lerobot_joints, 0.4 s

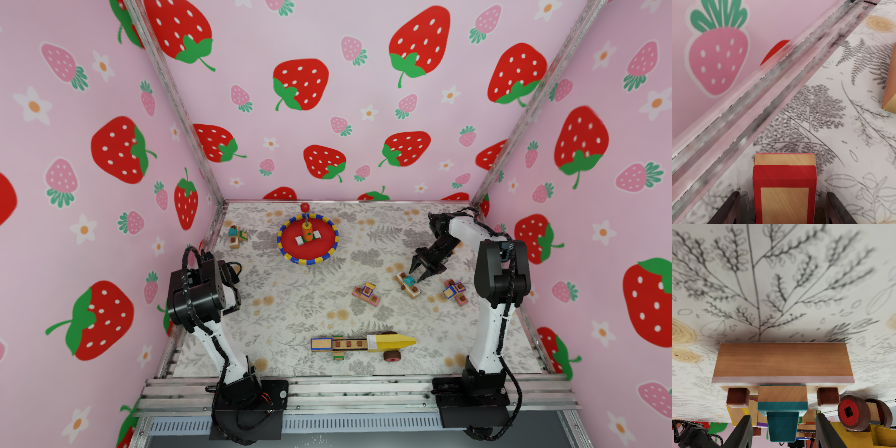R joints 2 123 92 -75 -28 58, 340 -211 63, -27 46 -85, -87 -50 0, 37. L joints 23 114 33 49 -12 -7, 384 495 13, 69 50 -52, 59 -81 0, 49. Camera -114 86 904, 63 -2 -78, -2 -100 2
{"right_j1.pos": 2.0, "right_j2.pos": 122.9, "right_j3.pos": 91.9, "right_j4.pos": -75.1, "right_j5.pos": -27.9, "right_j6.pos": 58.3, "right_grip.pos": 40, "left_j1.pos": 22.6, "left_j2.pos": 114.0, "left_j3.pos": 33.3, "left_j4.pos": 48.7, "left_j5.pos": -12.1, "left_j6.pos": -7.3, "left_grip.pos": 53}

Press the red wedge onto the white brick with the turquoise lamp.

{"right_j1.pos": 3.6, "right_j2.pos": 123.1, "right_j3.pos": 88.7, "right_j4.pos": -71.2, "right_j5.pos": -28.3, "right_j6.pos": 59.6, "right_grip.pos": 40, "left_j1.pos": 22.6, "left_j2.pos": 115.0, "left_j3.pos": 34.8, "left_j4.pos": 49.4, "left_j5.pos": -12.3, "left_j6.pos": -6.8, "left_grip.pos": 54}
